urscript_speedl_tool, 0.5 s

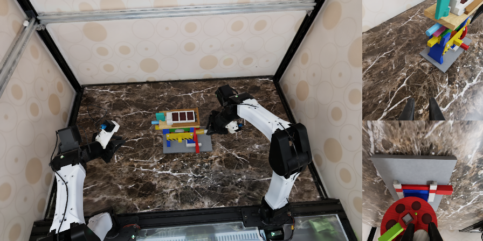R 122 819 471, -44 90 0, 5 2 -100, 15. L -233 726 376, 59 53 61, 72 0 -69, 19. Camera 927, 0 84 54, 100 0 0

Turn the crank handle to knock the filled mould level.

speedl(in_tool([0.005, -0.050, 0.000, 0.10, 0.02, -0.04]), a=5) # right
rq_move(220) # right
speedl(in_tool([0.000, 0.000, 0.000, 0.00, 0.00, 0.00]), a=5) # left
rq_move(204) # left
